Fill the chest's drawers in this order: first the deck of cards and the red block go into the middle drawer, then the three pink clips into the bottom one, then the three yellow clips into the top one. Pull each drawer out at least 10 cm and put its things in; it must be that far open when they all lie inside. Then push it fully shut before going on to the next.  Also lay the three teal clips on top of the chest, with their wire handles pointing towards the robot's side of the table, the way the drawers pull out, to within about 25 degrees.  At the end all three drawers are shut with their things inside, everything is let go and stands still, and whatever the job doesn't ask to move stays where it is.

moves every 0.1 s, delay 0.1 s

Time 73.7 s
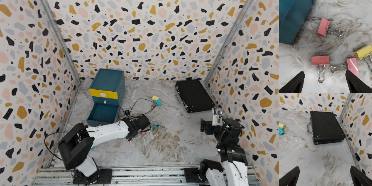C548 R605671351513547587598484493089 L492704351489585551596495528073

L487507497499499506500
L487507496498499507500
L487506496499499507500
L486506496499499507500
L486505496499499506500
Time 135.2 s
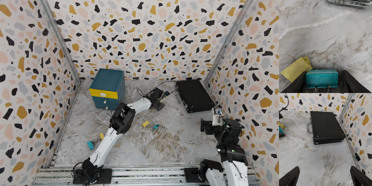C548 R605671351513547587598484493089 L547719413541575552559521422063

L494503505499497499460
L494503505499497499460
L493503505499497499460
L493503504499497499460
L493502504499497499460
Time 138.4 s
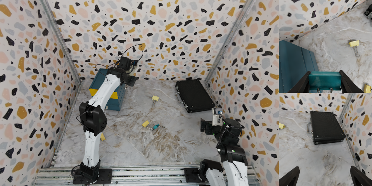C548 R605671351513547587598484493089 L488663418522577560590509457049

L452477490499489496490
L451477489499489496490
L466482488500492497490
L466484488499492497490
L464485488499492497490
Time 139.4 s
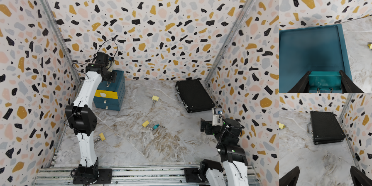C548 R605671351513547587598484493089 L458659419512578561597503478049

L480480493503495498490
L481482495503495498490
L485485496503496498490
L488487496503497498490
L490488497503497499490
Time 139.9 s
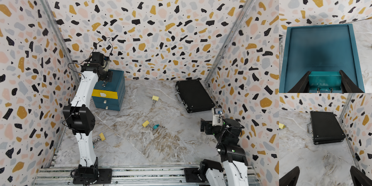C548 R605671351513547587598484493089 L452658419510578562598502482049

L492488497503497499490
L495491498502498499490
L496494499
L496496499
L496496499
L496496498
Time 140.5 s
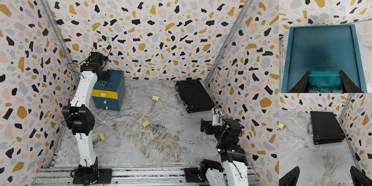C548 R605671351513547587598484493089 L451659420510578562599501483049

L496495497
L496494497
L496495497
L496495497
L496495497
L496495497
L496495497
L496495497
L496495497
L498493497
L499491497
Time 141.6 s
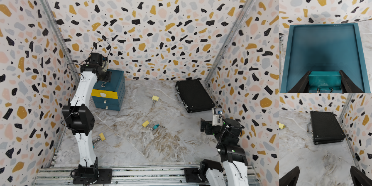C548 R605671351513547587598484493089 L450660420509578562599501485049

L500490497
L500490497
L500490497
L500490497
L500489497
L500489497
L500489496
L500489497
L500490497
L500489497
L500489497
L500489497
L500490501503497500490
L501491506505495500490
L501497508505495500490
L501504510504496501490
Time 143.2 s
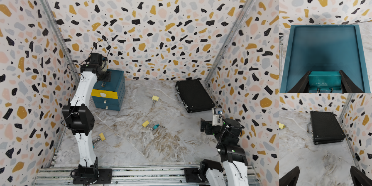C548 R605671351513547587598484493089 L450660421508577564599500487049

L501507507502498502490
L502505506
L502502504501499502514
L502502503500499502513
L503501502500499502511
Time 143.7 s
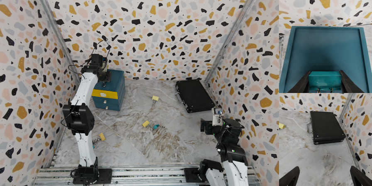C548 R605671351513547587598484493089 L450662423507576564599500489061

L503501502
L503501502
L502501502
L502501502
L501501502
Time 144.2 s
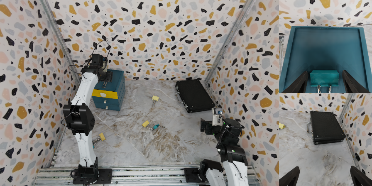C548 R605671351513547587598484493089 L450662423507576565599500489061

L498497493498497500500
L495494485496495499500
L492487472495490498510
L489479461495487497510
L488474456497485497506
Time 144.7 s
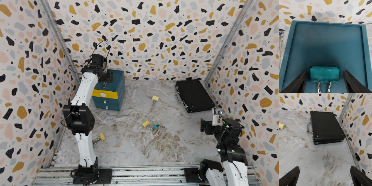C548 R605671351513547587598484493089 L449660419505578562600497496070

L488477451497483496500
L488486450495482496500
L490494454494482496500
L490501455493480496500
L490506453493477495500
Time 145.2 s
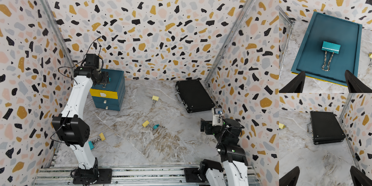C548 R605671351513547587598484493089 L446651402497578563598491516071

L489514452492474494500
L489518453492473494500
L488520456492472494500
L488522457492472494500
L488522457492472494500
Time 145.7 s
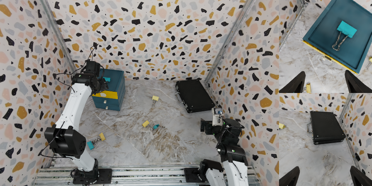C548 R605671351513547587598484493089 L443656387487583554587484546071

L488521455492472494500
L488520455492472495500
L488520454492472495500
L488521454491472495500
L488522454491472495500
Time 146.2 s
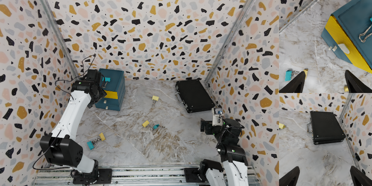C548 R605671351513547587598484493089 L441663373481588544566479572071

L488522455491472495500
L488522455491472496500
L488523456491472496500
L488524457491472496500
L488527459491472495500
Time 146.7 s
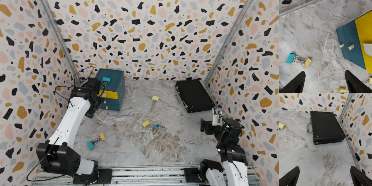C548 R605671351513547587598484493089 L439670360478592531538478590071

L489528460491473495500
L489530461491473495500
L491531462490473494500
L492532463490473493500
L493532464491473493500
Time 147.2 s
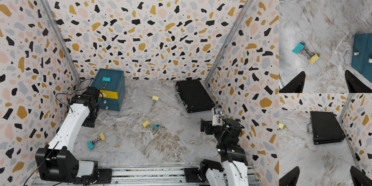C548 R605671351513547587598484493089 L435681350477596518505483598071

L494532464491474493500
L495531465492474492500
L494530466492475492500
L495530466491476493500
L498521473493483495500
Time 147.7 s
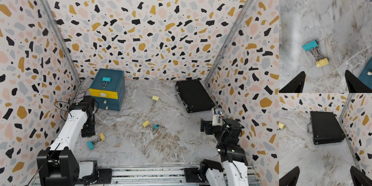C548 R605671351513547587598484493089 L432693339483598505471490595071

L498519478494486496500
L497518480495488496500
L497516481495491497500
L499516482494494498500
L500514484494497498500
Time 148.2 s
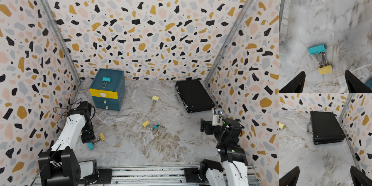C548 R605671351513547587598484493089 L431699336486599502458492590071

L500514483493497498500
L500513483493498499500
L501512483492498499500
L501510484493499499500
L501510483492499499500
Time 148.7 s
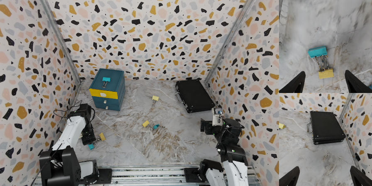C548 R605671351513547587598484493089 L430703335487599502455493589071

L501511482491499499500
L501511481491499499500
L501509482491500499500
L501508482491500499500
L501506483492500499500
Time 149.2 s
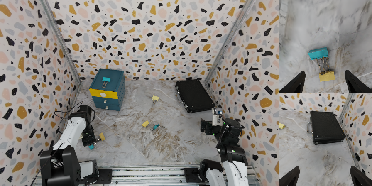C548 R605671351513547587598484493089 L430705334487599501455493589071

L501506483491500499500
L501505483491500499500
L501505483492500499500
L501505483492500499500
L501505483492500499500
L501504483491500499500
L501504483491500499500
L502504484492500499500
L502504484492500499500
L502504484492500499500
L502503485492500499500
L502503485492500499500
L502503485492500499500
L502503485492500499500
L502503485492500499500
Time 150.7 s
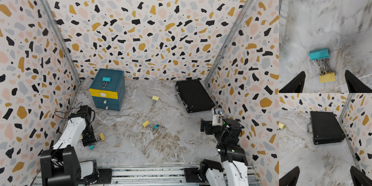C548 R605671351513547587598484493089 L430706333487599500455495589071

L501502487494500499500
L501502490496500499500
L500501494
L500501496
L500500498
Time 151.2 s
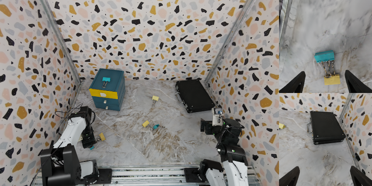C548 R605671351513547587598484493089 L430706331488599495454499589071

L500500498
L500500498
L499508503501501500500
L498515509504501501500
L498524507503502501500
L497528506503502501500
L496526505502502501500
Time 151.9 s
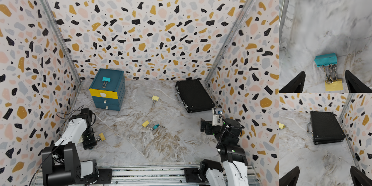C548 R605671351513547587598484493089 L431713329488599493454501589071

L496522505502502501500
L496516507503502502500
L496512507503503502500
L496510505502502502500
L496509503
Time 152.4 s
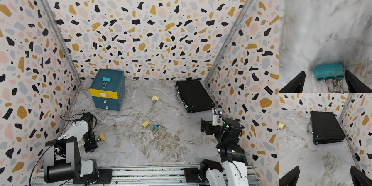C548 R605671351513547587598484493089 L430720329489599492455502589071

L496506503
L496503504
L496501505501502502460
L496500504501502502460
L496500503501502502460
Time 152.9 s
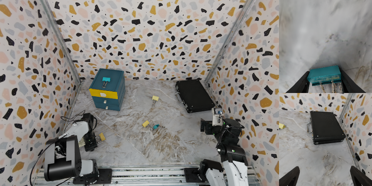C548 R605671351513547587598484493089 L430721328489599492455502589052

L496500503501502501460
L496500503501502501460
L496500503
L497500504
L497500504
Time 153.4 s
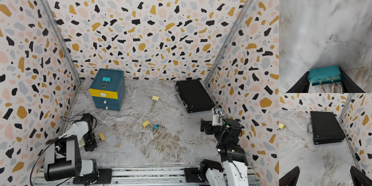C548 R605671351513547587598484493089 L430721328489599492455502589052

L497500504
L497500504
L497500504
L497500504
L499491495497501501490
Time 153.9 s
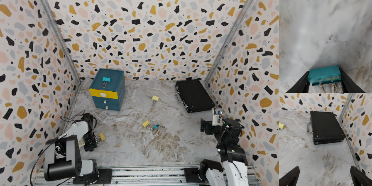C548 R605671351513547587598484493089 L430721328489599492456502590052

L501482487493501500490
L501461486494506501490
L502444488496510501490
L503434493501517503490
L504434494502521505490
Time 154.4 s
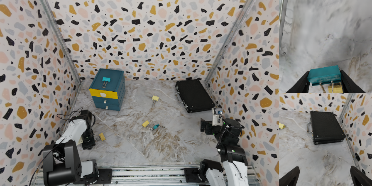C548 R605671351513547587598484493089 L430707330487599495462500592052

L507446497501525505490
L508455502501526506490
L509466509500527506490
L510471515500528506490
L510475520500528506490
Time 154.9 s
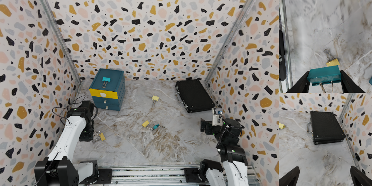C548 R605671351513547587598484493089 L434690334482598506494493600052

L510477522500528507490
L510476524501528507490
L510475524502528507490
L510475526503528507490
L510475525503529507490
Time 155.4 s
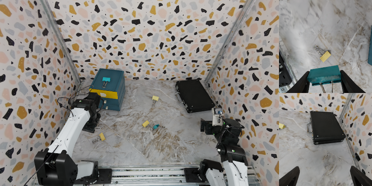C548 R605671351513547587598484493089 L439682345480597515528492596052

L511475526503529507490
L511475527503529506490
L512475528503529506490
L512475528504529506490
L514475528504529506490
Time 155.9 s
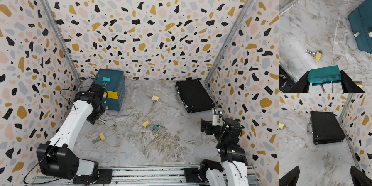C548 R605671351513547587598484493089 L443675356481595524559492580052

L514474528505529506490
L515474529505530506490
L516474529505530505490
L517474529504530505490
L519474529504530504490
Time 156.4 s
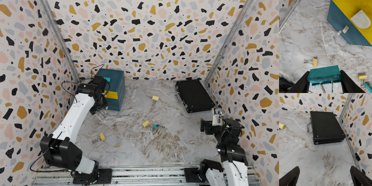C548 R605671351513547587598484493089 L447667366483593533583495556052

L520475528504531504490
L520475526504531503490
L521475525504531503490
L521475526504531503490
L522475529505531503490
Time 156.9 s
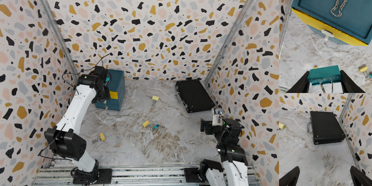C548 R605671351513547587598484493089 L451659377491591540597499524052

L522476531506531503490
L522481536506529502490
L521487538506528502490
L518492529505521501490
L516497526504517500490
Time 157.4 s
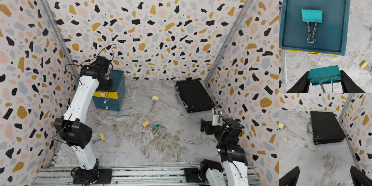C548 R605671351513547587598484493089 L457655391500590544600504491052

L513497525504514500490
L513495527505512499490
L511496520505509499490
L510496516504508498490
L509494515505507498490
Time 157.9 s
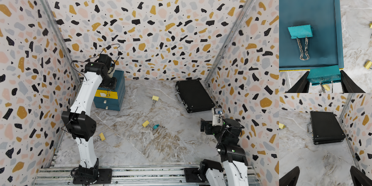C548 R605671351513547587598484493089 L460657397503590543598506479052

L509494517505506497490
L508495516505505497490
L509494515505504497490
L509493515505504497490
L509492516506504497490
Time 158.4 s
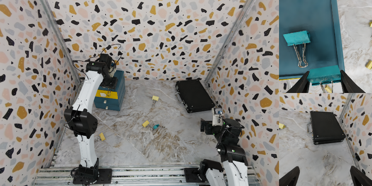C548 R605671351513547587598484493089 L460659401505590543597507475052

L509493514505504497490
L508493511505503497490
L507491509505502497490
L507490508505502497490
L506490507505501497490
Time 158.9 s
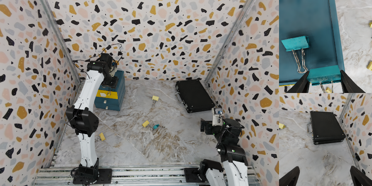C548 R605671351513547587598484493089 L461660403505590543596507473052

L507490507505501497490
L506491507505501497490
L506491507505501497490
L506491507505501497490
L506491507505501497490
L506491507505501497490
L506491506504501497490
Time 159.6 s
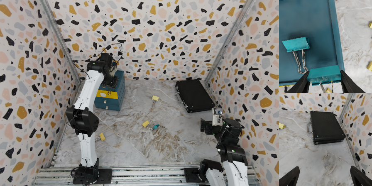C548 R605671351513547587598484493089 L461659404506589544596507473052

L505492504504501497490
L504494503503501498490
L503496502
L502497500
L502498500
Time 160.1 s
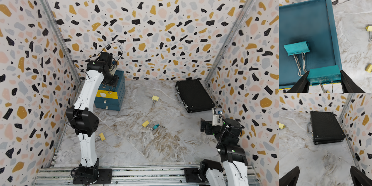C548 R605671351513547587598484493089 L462658405508588547596506473052

L502498500
L502498500
L502498500
L502498499
L501498499
L501498499
L501498499
L501498499
L501498499
L503497505502504500490
L504495511505508500490
L504499518506509500490
L502505523506507499490
L502516521502505500490
L503524516500503500490
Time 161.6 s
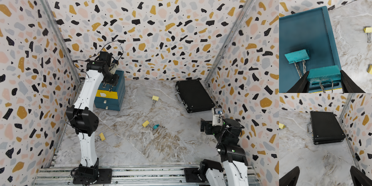C548 R605671351513547587598484493089 L463658409512585551594507466052

L504526509498502500490
L503525505497501500490
L503513504499501500514
L502506503500501500510
L501507500499501500509
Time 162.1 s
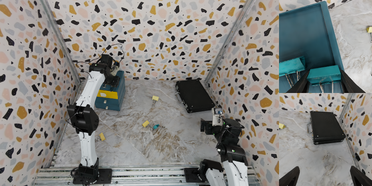C548 R605671351513547587598484493089 L463664412513586550593507464062

L501507499
L501507498
L500507497497500501500
L500507497497500501500
L500507497497500501500
L500496499500500500500
L499486500502500499500
L495469491509499497500
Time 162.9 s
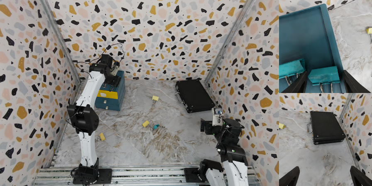C548 R605671351513547587598484493089 L464663412513585551593507464062

L491456482514498495500
L486456470518497494500
L485450467523497493500
L487455472524497492500
L488461476524496492500
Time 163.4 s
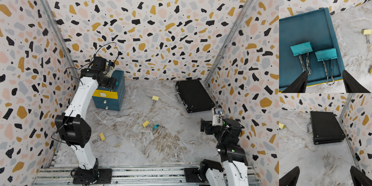C548 R605671351513547587598484493089 L458653399515576563594508468062

L488467477525496491500
L490473481521497492500
L489478481524496491500
L488483482527496490500
L487503482527495490500
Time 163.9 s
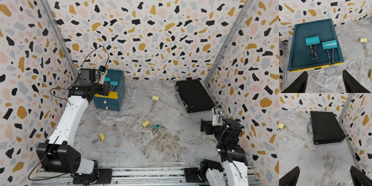C548 R605671351513547587598484493089 L453651388517559579596507474062

L487507488529496490500
L492499499526497491500
L492499503526497492500
L493499504528497493500
L492506500527497494500
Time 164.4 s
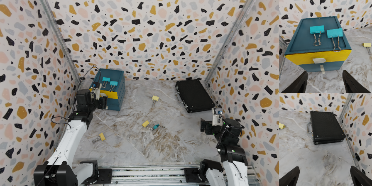C548 R605671351513547587598484493089 L448664382516540590598503481062

L491505500525497494500
L491496502525497495500
L492489503524498496500
L496489507518499497500
L499489510512499498500
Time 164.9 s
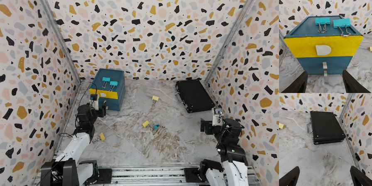C548 R605671351513547587598484493089 L445675381514524596599502485062

L501489510509500498500
L501493508506500498500
L500496506505499498500
L501498505504500498500
L501497506503500498500
